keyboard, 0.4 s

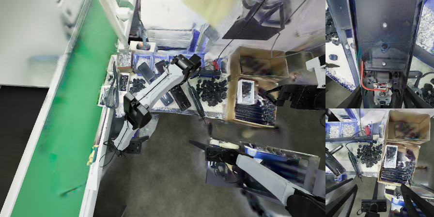R 418 321 126, 3 87 48, 100 0 -7, 95. L 43 533 291, -19 94 30, 86 0 51, 74. Camera 642, -3 97 23, 100 3 0

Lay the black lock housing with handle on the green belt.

L> f1 x41
